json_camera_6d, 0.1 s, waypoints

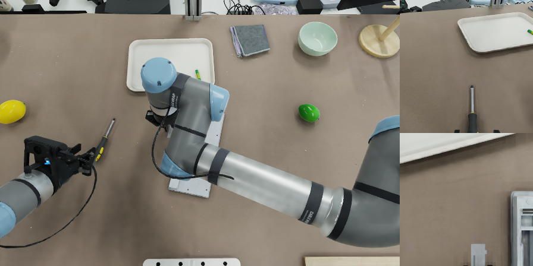R -94 -15 833, -1 36 93, 98 18 -6, 25. L -322 47 722, 18 -37 91, 97 25 -9, 41. Camera 789, 1 -36 -93
{"right": {"position": [-0.094, -0.015, 0.833], "rotation": [0.192, -0.916, 0.353, 0.981, 0.183, -0.060], "gripper": 0.025}, "left": {"position": [-0.322, 0.047, 0.722], "rotation": [0.194, -0.897, -0.397, 0.965, 0.247, -0.087], "gripper": 0.041}}

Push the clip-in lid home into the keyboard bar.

{"right": {"position": [-0.092, -0.017, 0.834], "rotation": [0.197, -0.913, 0.357, 0.980, 0.187, -0.064], "gripper": 0.025}, "left": {"position": [-0.322, 0.047, 0.723], "rotation": [0.196, -0.897, -0.396, 0.965, 0.249, -0.086], "gripper": 0.042}}
